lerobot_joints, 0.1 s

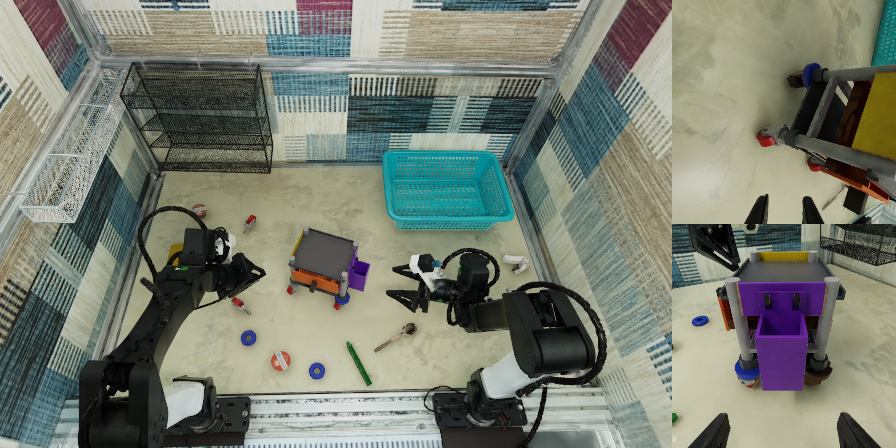R joints 4 87 17 46 -65 -20, 269 -131 111, 32 93 -18, 94 -33 -7, 64. L joints -4 68 43 -32 32 -33, 279 195 134, 41 -56 -72, 19 -72 67, 19. Camera -168 33 982, 57 -3 -82, -2 -100 1
{"right_j1.pos": 4.4, "right_j2.pos": 87.5, "right_j3.pos": 17.4, "right_j4.pos": 45.5, "right_j5.pos": -64.8, "right_j6.pos": -19.6, "right_grip.pos": 70, "left_j1.pos": -4.1, "left_j2.pos": 68.2, "left_j3.pos": 43.2, "left_j4.pos": -32.4, "left_j5.pos": 32.3, "left_j6.pos": -33.5, "left_grip.pos": 21}

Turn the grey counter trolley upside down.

{"right_j1.pos": 4.4, "right_j2.pos": 87.5, "right_j3.pos": 17.4, "right_j4.pos": 45.5, "right_j5.pos": -64.8, "right_j6.pos": -19.6, "right_grip.pos": 69, "left_j1.pos": 1.6, "left_j2.pos": 78.0, "left_j3.pos": 39.5, "left_j4.pos": -15.3, "left_j5.pos": 52.2, "left_j6.pos": -32.4, "left_grip.pos": 20}
